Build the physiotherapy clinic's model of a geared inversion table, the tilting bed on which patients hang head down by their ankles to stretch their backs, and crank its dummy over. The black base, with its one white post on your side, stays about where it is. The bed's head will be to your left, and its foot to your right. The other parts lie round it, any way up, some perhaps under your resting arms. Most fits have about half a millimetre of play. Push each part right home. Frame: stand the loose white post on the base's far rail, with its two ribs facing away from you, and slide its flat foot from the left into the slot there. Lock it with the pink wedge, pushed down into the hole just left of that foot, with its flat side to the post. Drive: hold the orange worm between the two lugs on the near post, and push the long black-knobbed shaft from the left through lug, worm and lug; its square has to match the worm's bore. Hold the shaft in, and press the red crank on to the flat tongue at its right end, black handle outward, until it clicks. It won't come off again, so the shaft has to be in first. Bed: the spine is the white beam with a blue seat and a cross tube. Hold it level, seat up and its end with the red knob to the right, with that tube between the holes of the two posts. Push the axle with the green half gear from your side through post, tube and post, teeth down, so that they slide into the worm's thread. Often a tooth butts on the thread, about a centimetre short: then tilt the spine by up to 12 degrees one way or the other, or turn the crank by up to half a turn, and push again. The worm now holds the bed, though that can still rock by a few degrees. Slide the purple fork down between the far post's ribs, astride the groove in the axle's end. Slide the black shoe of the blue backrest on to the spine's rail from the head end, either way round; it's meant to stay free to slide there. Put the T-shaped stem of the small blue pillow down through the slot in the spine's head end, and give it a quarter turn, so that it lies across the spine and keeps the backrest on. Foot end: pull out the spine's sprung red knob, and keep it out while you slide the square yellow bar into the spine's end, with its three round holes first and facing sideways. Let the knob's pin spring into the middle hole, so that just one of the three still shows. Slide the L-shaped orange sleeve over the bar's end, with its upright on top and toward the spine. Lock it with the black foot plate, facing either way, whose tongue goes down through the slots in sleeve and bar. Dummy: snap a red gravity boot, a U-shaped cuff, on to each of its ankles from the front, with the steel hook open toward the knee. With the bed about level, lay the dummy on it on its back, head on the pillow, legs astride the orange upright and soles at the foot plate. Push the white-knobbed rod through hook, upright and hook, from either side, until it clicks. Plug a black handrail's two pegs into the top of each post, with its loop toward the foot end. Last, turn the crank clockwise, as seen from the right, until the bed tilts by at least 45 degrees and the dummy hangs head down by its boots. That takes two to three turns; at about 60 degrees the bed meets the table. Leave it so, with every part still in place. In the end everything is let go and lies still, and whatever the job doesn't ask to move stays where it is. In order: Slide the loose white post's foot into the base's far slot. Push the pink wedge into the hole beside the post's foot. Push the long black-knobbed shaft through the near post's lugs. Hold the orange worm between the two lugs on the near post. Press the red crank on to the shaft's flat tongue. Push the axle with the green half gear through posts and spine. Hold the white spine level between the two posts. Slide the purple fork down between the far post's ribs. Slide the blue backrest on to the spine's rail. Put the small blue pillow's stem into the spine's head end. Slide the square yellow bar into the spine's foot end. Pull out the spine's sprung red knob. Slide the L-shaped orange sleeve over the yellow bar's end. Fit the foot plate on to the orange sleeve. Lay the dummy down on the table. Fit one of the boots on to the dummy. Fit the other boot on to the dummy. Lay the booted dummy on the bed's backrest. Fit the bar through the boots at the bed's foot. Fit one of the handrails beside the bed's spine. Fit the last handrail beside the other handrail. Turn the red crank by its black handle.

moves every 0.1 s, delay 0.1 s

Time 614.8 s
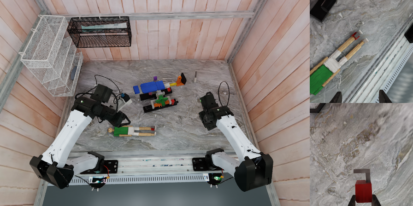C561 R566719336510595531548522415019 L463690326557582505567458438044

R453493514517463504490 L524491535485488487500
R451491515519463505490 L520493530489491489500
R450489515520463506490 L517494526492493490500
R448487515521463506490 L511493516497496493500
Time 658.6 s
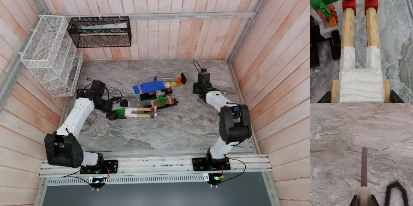C561 R568720395513571569599492490016 L458702345569573507499510401066

R478490429490485501490 L522464525492494506490
R475490433493484502490 L524466528494493505490
R465485444500484506490 L528470532495493504490
R458479453507484510490 L531474535496492504490
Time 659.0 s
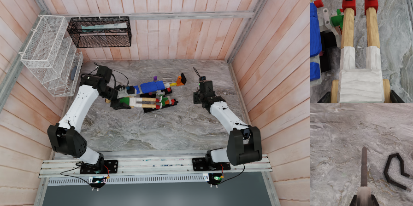C561 R562714375503576565600492503016 L466689353565576506502505400066

R454469464513484514490 L535479538497491503490
R454462471516485517490 L537482540498491502490
R462459478516488518490 L539486542499490500490
R468458482515490518490 L541488544500489499490
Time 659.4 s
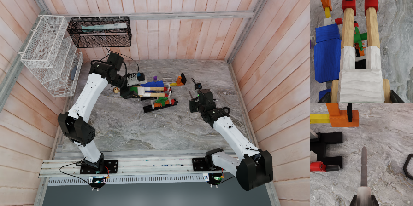C561 R549705363484567573598501520016 L477681364563577508508504400066

R478467484511492515490 L542491546502488498490
R484475483507494513490 L543491548504488496490
R491482492506496508490 L539493543504489496490
R494486501507498505490 L535494541504489495490
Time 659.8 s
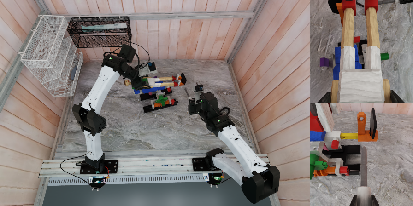C561 R544695358472555579596510527016 L490679376563576513517503401066

R496492503505499503490 L529495534504490496490
R496493503504499503490 L525496529505492496490
R496494502503498503490 L514500517502495498490
R496494502503498503490 L506503508500497499490
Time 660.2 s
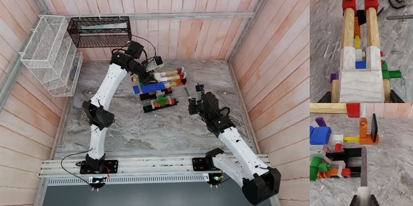C561 R544694358471553580595511528015 L497679383564575517525501403066

R496494502503498503490 L503501506
R495495502503498502490 L503500507
R495495502503498502490 L503498507
R496495502503499502490 L503498508503500499490
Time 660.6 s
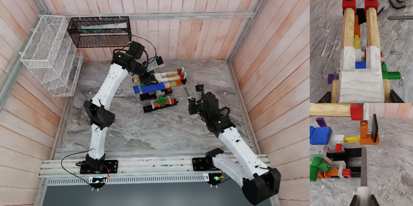C561 R544694358471553580595511528015 L497680383563576516526499404066

R496495502503499502490 L504497508504500499490
R496494502503499502490 L504497509504500499490
R497494502503499503490 L505496510505500498490
R497494502503499503490 L505496510505500498490
